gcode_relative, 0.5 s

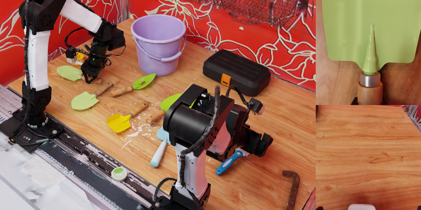R 351 -318 69, 88 -19 -44, -15 -98 13, 92. L 270 338 15, -13 33 -94, 94 35 -1, 21. Camera -440 -563 856, 59 47 -66, 63 -78 1

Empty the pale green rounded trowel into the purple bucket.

T2 G91 G1 X-1.2 Y0.7 Z-1.0 A0.3 B0.4 C-0.1 S40.2
